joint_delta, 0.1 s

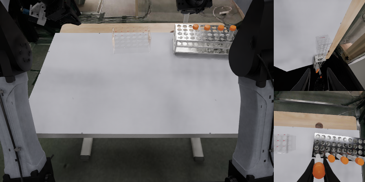R joints 8 126 124 -57 6 3, 545 -165 184, 54 -3 -84, 4 -100 6, 20. L joints 6 128 135 -81 28 -90, 486 197 202, 28 -45 -85, 96 9 27, 35. Camera -60 9 559, 59 0 -81, 0 -100 0

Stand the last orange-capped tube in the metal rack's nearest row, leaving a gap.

R505468459544500500498 L500500500500500500501
